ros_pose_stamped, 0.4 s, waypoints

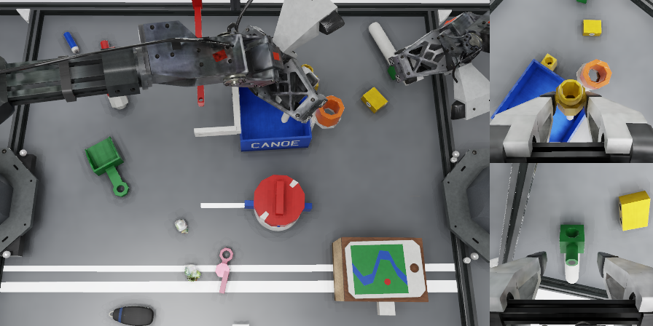R 258 -324 69, 29 12 -95, -39 92 0, 54. L 165 -97 189, 29 -47 -83, -79 -61 6, 28. Camera -158 -16 821, 29 1 -96, 0 -100 -1
right_pose: {position: {x: 0.2579, y: -0.3239, z: 0.0693}, orientation: {x: -0.198, y: 0.967, z: 0.030, w: 0.156}}
right_gripper: {position: 0.0544}
left_pose: {position: {x: 0.1647, y: -0.0970, z: 0.1894}, orientation: {x: 0.862, y: -0.416, z: 0.246, w: 0.156}}
left_gripper: {position: 0.0279}

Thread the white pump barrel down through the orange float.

right_pose: {position: {x: 0.2578, y: -0.3239, z: 0.0692}, orientation: {x: -0.198, y: 0.967, z: 0.030, w: 0.156}}
right_gripper: {position: 0.0556}
left_pose: {position: {x: 0.2310, y: -0.1326, z: 0.2049}, orientation: {x: 0.797, y: -0.428, z: 0.376, w: 0.199}}
left_gripper: {position: 0.0000}
